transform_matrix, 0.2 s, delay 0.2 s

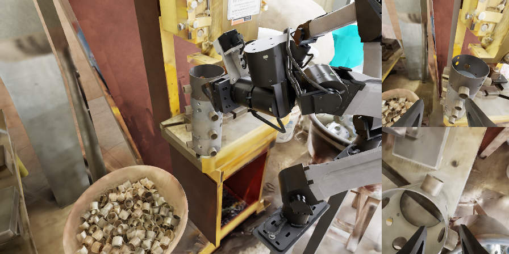R 382 -269 80, 25 12 -96, 32 -95 -3, 44. L 234 245 322, 97 -10 -21, -8 -99 9, 55. Camera -134 585 568, 66 -47 -59, -61 -79 -5
right matrix: 0.912 0.323 0.254 0.382 0.301 -0.946 0.121 -0.269 0.279 -0.034 -0.960 0.080; gripper: 0.044
left matrix: 0.214 -0.080 0.974 0.234 0.076 -0.992 -0.098 0.245 0.974 0.095 -0.206 0.322; gripper: 0.055

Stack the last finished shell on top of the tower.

right matrix: 0.913 0.311 0.264 0.389 0.295 -0.950 0.099 -0.271 0.282 -0.012 -0.959 0.062
left matrix: 0.473 -0.052 0.880 0.237 0.315 -0.922 -0.224 0.192 0.823 0.383 -0.420 0.339; gripper: 0.056
